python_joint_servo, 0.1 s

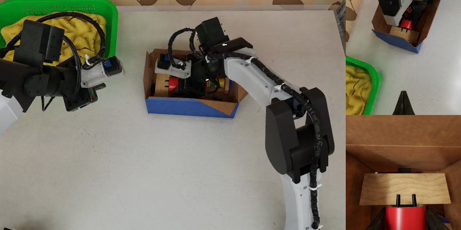R joints 22 129 102 -43 -35 -58, 436 -29 61, 5 64 -77, 100 -8 0, 49. L joints -16 90 82 -51 20 55, 358 142 204, 36 -45 -81, -92 -29 -25, 0. Camera 14 -27 834, 40 1 -92, 0 -100 -1
right.servo_j([0.381, 2.256, 1.787, -0.744, -0.603, -1.005])
right.gripper.move(0.049)
left.servo_j([-0.283, 1.566, 1.425, -0.894, 0.344, 0.959])
left.gripper.move(0.000)

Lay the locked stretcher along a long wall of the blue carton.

right.servo_j([0.395, 2.278, 1.760, -0.709, -0.569, -0.992])
right.gripper.move(0.005)
